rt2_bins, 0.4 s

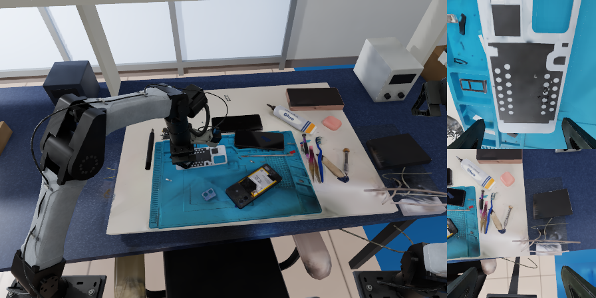R 275 -438 310, 45 2 -89, 2 -100 -1, 92. L 385 129 33, 11 -3 -99, -98 -15 -11, 84. Camera -157 19 710, 64 -1 -77, -1 -100 0

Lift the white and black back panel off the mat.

0 128 128 128 128 128 128 0 128 127 128 129 128 128 21
